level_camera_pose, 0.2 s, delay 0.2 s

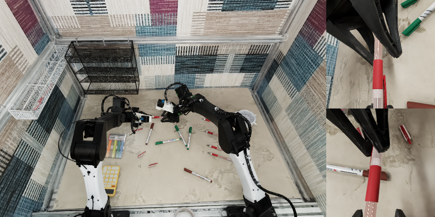R -10 801 580, -74 67 3, 6 2 100, 32. L -89 787 578, 83 45 33, -6 66 -75, 13. Camera 880, -1 78 63, 100 1 0
R498700395426567503506502600032 L478697394583545533494566425013

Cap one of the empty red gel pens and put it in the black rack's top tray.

R498699396425567503506501600032 L473700396577552537494564423000
